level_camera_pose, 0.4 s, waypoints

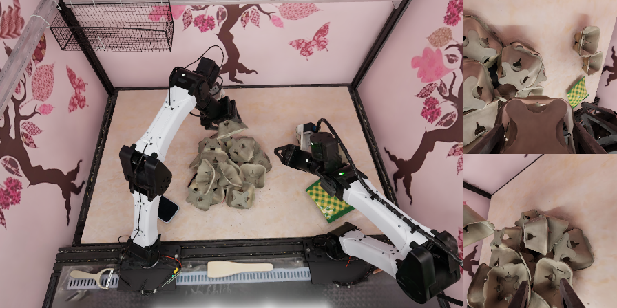R 169 737 421, -56 56 62, 75 65 9, 29. L -4 686 500, 52 85 6, 85 -52 4, 65. Camera 917, 0 87 49, 100 0 0
R542684355444556562575565509029 L499671375552585506585448504065

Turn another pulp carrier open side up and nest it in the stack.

R531673348439526575558579519028 L502668370563578504575438525061
